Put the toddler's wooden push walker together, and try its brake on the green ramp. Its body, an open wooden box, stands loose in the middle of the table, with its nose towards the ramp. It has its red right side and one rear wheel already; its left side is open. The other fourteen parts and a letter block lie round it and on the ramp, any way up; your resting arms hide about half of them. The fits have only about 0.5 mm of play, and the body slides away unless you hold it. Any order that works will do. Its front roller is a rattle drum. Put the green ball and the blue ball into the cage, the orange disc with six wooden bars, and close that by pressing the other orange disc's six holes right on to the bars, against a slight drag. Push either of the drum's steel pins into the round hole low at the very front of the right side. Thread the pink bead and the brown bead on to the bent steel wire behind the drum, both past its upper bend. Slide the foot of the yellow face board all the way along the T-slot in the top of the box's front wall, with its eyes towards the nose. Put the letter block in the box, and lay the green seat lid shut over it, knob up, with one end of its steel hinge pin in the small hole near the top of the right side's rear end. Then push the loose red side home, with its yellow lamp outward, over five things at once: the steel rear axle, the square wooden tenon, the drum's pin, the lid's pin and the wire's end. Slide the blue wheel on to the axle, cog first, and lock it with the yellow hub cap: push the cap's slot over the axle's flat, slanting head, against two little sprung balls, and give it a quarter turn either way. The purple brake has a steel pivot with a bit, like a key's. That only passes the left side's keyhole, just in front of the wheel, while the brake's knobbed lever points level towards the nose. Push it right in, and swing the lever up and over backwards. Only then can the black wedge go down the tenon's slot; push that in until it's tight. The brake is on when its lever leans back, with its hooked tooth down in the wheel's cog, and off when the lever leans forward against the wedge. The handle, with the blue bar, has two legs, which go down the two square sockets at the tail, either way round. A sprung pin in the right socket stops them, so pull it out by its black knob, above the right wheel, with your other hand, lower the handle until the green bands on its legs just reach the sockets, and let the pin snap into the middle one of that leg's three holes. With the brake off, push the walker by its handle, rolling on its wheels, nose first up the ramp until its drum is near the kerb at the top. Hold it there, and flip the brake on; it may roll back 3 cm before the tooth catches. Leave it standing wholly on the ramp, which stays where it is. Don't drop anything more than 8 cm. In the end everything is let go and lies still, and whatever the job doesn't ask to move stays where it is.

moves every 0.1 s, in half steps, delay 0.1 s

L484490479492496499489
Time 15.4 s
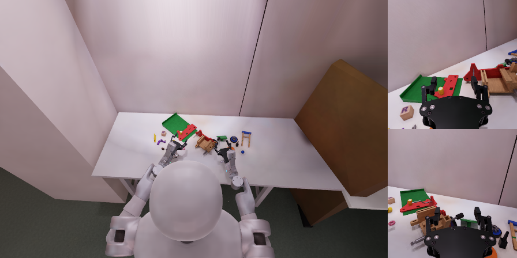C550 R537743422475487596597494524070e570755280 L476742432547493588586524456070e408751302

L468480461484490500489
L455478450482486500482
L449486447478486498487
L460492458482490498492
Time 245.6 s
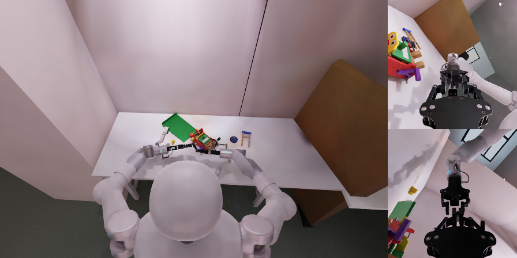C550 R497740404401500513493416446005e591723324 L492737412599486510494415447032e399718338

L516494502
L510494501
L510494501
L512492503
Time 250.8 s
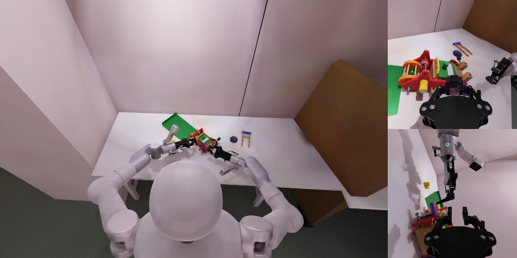C550 R517744412410487542522404516024e597727313 L497748430586521547551469420016e395714337

R515516511467510513500e515488490 L502516522524486522490
R515512511467510513500e517486492 L504514522522486522490
R515512513467510513500 L504514522522486520490
R513510513467510513500 L512518517515492513490e518518504
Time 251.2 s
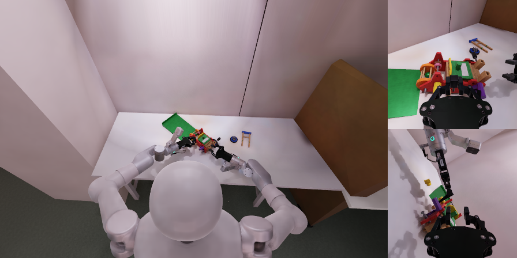C550 R520747415415488552535413536028e600725311 L497751436576525560564492423016e396714338

R515512511467510513500 L516526517509494507490e525522506
R515512509467510515506 L507522511502496504490
R515514511467510515506 L502510502
R513512511467510513500 L498504500
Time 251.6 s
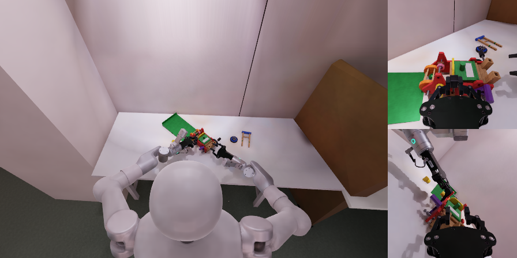C550 R524748418421493561547429552031e602724309 L499754438573525564566500425016e399716339

R515512511469510513500 L498504502
R515510509469510515500 L496504502
R515512511467510515500 L496502502
R513510511467510513500
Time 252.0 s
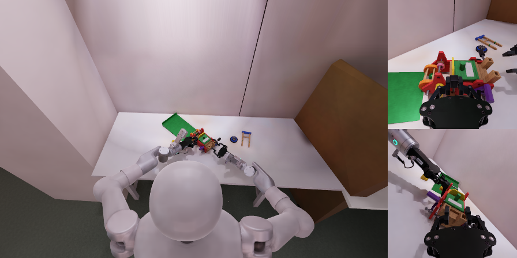C550 R527751421426500568558449563033e604723307 L499754438573525564566500425016e399716339

R513508511467510513500
R513506511469510515500
R513504511471508515500
R509502505483504510500
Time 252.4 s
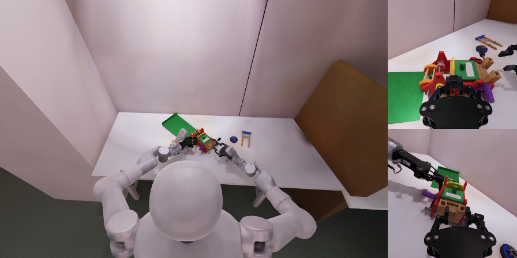C550 R530753423431509572567471568033e605722306 L499755438572525564566500425016e399716339

R509500507485506508500
R509504507477508510500
R507502507479506510500
R507500507483506508500
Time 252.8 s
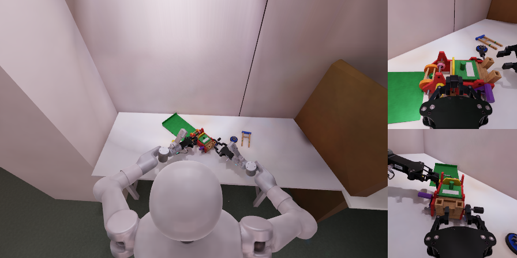C550 R532755425434515573572486568033e606721306 L499755438572525564566500425016e399716339

R507500507483506508500
R504498504490504505500
R502496502e498508496
hold
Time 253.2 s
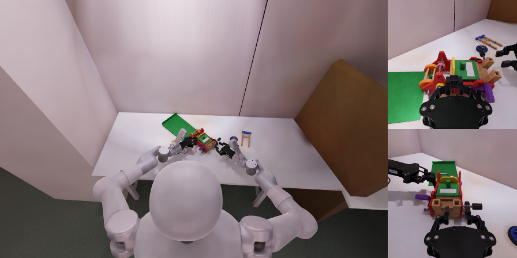C550 R533755426436519574575495566033e606721306 L499755438572525564566500425016e399716339

hold
R496502498
hold
hold
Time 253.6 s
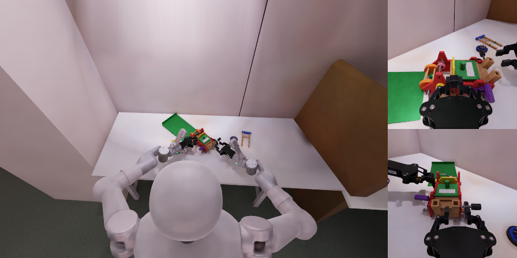C550 R533755426436519574575495566033e605721306 L499755438572525564566500425016e399716339

hold
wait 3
R491504511
R482506520498500502500
R482504518
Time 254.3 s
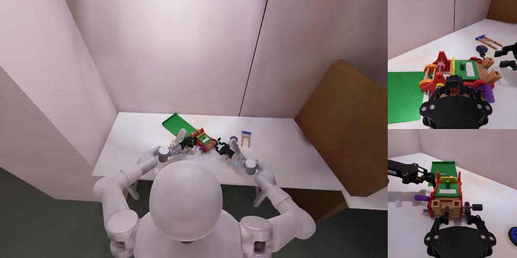C550 R531755427436519574575496566033e604722307 L499755438572525564566500425016e399716339

R485504515
R489506515
R489504513500502500500
R493502511
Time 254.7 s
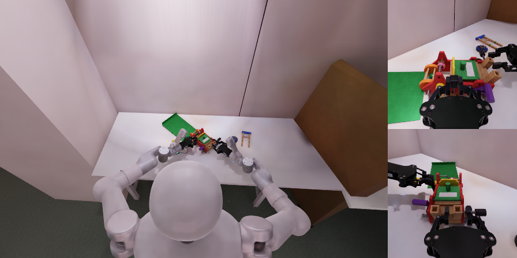C550 R528756430436519574575497566033e602724310 L499755438572525564566500425016e399716339

R493502511
R493504511
R495502507500500500475
R498500504500500500475
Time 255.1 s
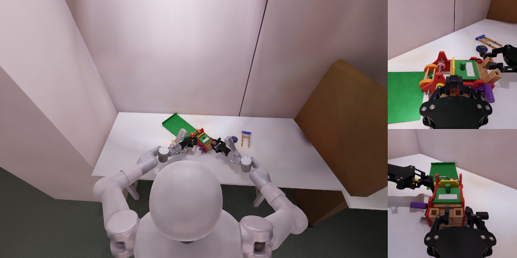C550 R527757432436519574575497566029e600725311 L499755438572525564566500425016e399716339

R502500502500502500484
R502500500500502500491
R502500500500500500491
R502500500500500500491
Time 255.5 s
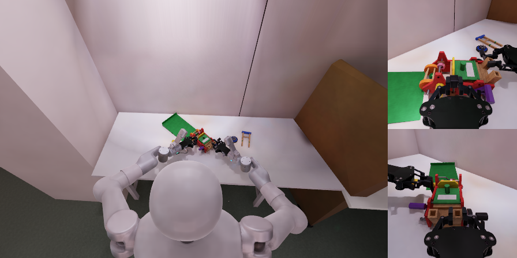C550 R527757432436519575576497565018e600725311 L499755438572525564566500425016e399716339

R502500502498500500490
R502500504496500500490
R502498504494500501490
R503498506494500501490
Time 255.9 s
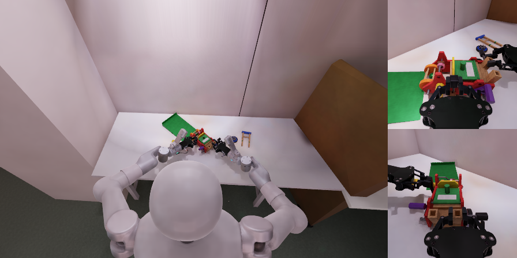C550 R527757432436520574575498566018e600725312 L499755438572525564566500425016e399716339

hold
hold
hold
hold
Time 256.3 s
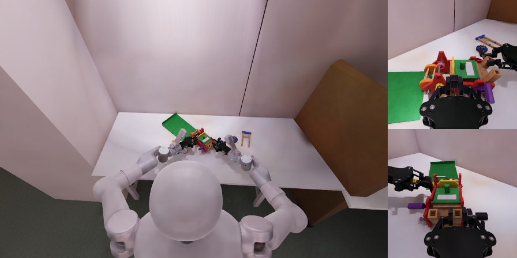C550 R527757433436521574575500566018e600724312 L499755438572525564566500425016e399716339

L500502502
L502504502500502502490
L506504503
L508502503
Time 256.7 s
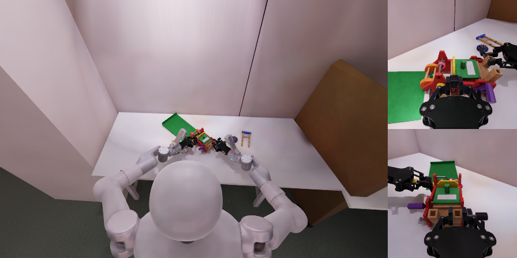C550 R527756433436521574575500566018e600724312 L499755439572526564566501425016e399716339

L508502503
L508502503
L506502501
L504500500
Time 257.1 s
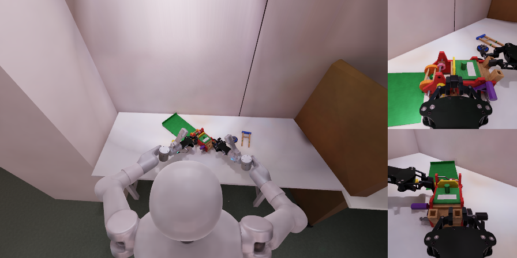C550 R527756433436521574575500566018e600724312 L499755440573526564566501425016e401716340

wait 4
L504500498
L504502498
L502506498498502500490
L502510498
L500512500498500502490
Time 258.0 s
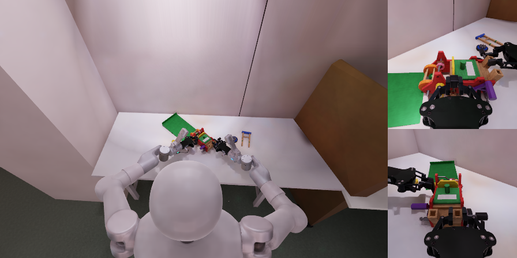C550 R527756433436521574576500565018e600724312 L500756439573526563565500424016e401716340

L498512500
L498510500
L498508500
L496508500
L496508498
L496508498
L496508498
L496508500
L496508500
L496508498
L498508498
L498508500
L496508500
L496508498
L496506500
L498504500
L498502500500500498490
L496500500502500498490
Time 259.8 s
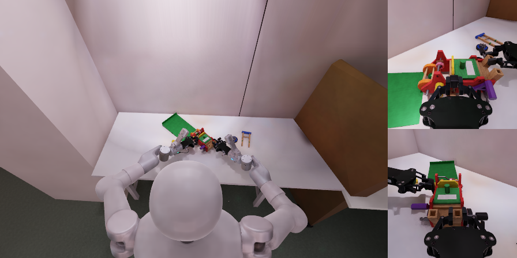C550 R527757433436522574576500565018e600724312 L500756440573526563565501424016e402717341

L496502502
L496502502
L496502502
L496502502
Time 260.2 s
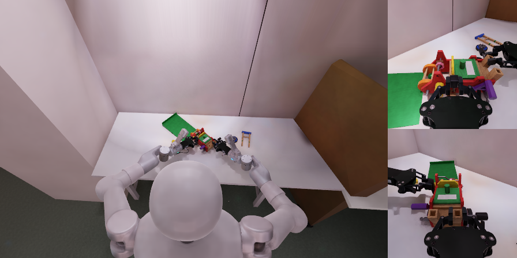C550 R527757433436522574576500565018e600724312 L500756440574525563565501424016e402717340

L496504502
L496506502
L496508502498498502490
L498508502
hold
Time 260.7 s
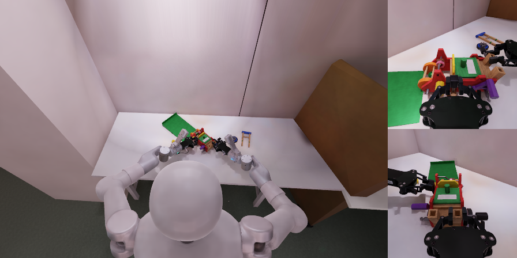C550 R527757433436522574575500566018e600724312 L500758440573526563565501424016e402717340

hold
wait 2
L500500502498500502490
hold
L500496502498500502490
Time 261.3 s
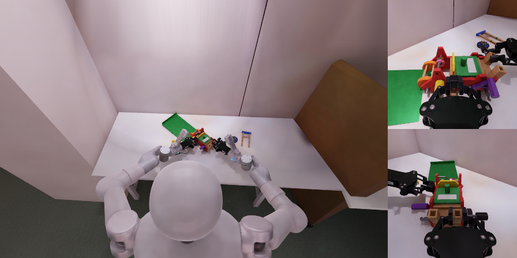C550 R527757433436522574575500566018e600724312 L500759440573528563565501424016e402717341

L500498502496500502490
L500498500496500504490
L500500500
L500504500
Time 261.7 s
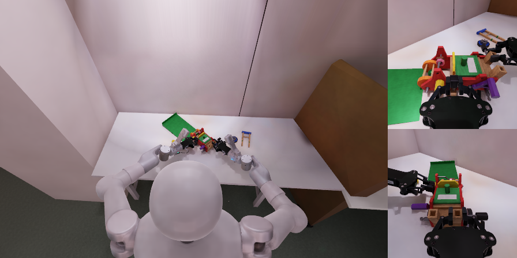C550 R527757433436522574575500566018e600724312 L500759440572530562565500424016e402716341

L500510500
L500514500
L498518500
L498518498500500500490
